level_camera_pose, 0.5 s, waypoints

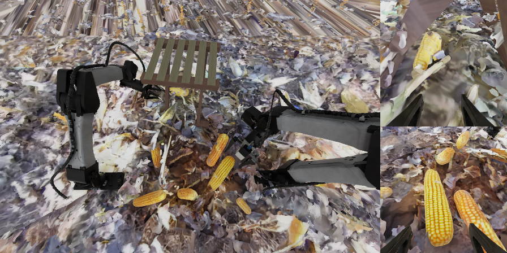R 187 545 116, -62 60 -52, -66 -2 76, 78. L -179 585 497, 86 51 -4, -1 -5 -100, 55. Camera 621, 1 90 44, 100 -1 0
R547636279438560448434498576078 L455646374586551496499495400055

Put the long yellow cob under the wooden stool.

R546649278439559447434500575070 L453638356585552498495505400056
